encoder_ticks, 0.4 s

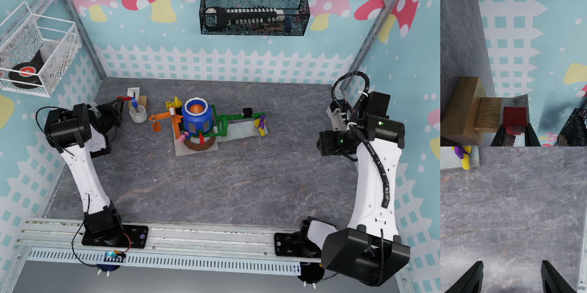R joints -16 62 70 -72 -12 -21, 238 -336 230, 48 7 -87, 14 -99 0, 54. L joints 23 133 54 79 37 -90, 513 408 75, 97 -25 -1, 1 0 100, 18. Camera -198 -32 845, 56 2 -83, 5 -100 1
1866,2750,2850,1233,1914,1805,54,2304,3557,2660,2946,2470,1020,18

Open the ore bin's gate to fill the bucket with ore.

1866,2750,2850,1233,1914,1805,55,2322,3562,2672,2938,2499,1018,14
